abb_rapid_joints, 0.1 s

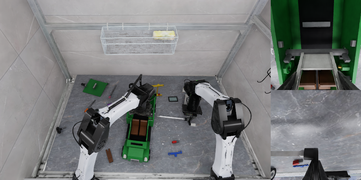R joints 8 123 97 -79 -4 14, 339 -246 64, -28 3 -96, -14 -99 1, 8. L joints -40 117 100 -60 -8 -31, 361 38 115, 25 -4 -97, -14 -99 0, 70. Camera -111 65 899, 63 0 -78, 0 -100 0
T_ROB_R: MoveAbsJ [7.6,123.3,96.6,-79.1,-4.2,14.3], vmax, fine, tool0;
T_ROB_R: g_MoveTo 7.7;
T_ROB_L: MoveAbsJ [-40.0,117.2,100.0,-60.3,-8.3,-31.1], vmax, fine, tool0;
T_ROB_L: g_MoveTo 69.9;

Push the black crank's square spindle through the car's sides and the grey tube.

T_ROB_R: g_MoveTo 0.0;
T_ROB_L: MoveAbsJ [-39.4,117.4,98.7,-58.1,-8.3,-30.8], vmax, fine, tool0;
T_ROB_L: g_MoveTo 29.7;
